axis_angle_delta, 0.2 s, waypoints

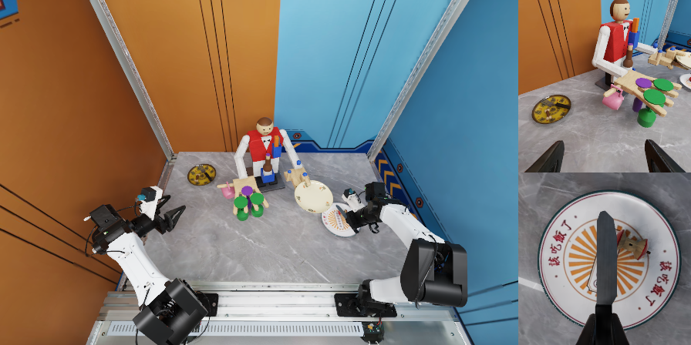R 293 -315 77, 31 14 -94, 33 -94 -3, 13. L 249 340 284, 80 -55 -24, -57 -82 -1, 71. Camera -123 55 885, 64 1 -77, 0 -100 -1

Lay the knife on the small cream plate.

right position: 1.3 0.2 7.4; rotation: -0.13 0.09 -0.99 4.2; gripper: 0.0
left position: 0.0 0.0 0.0; rotation: -0.54 0.84 -0.06 0.1; gripper: 7.1
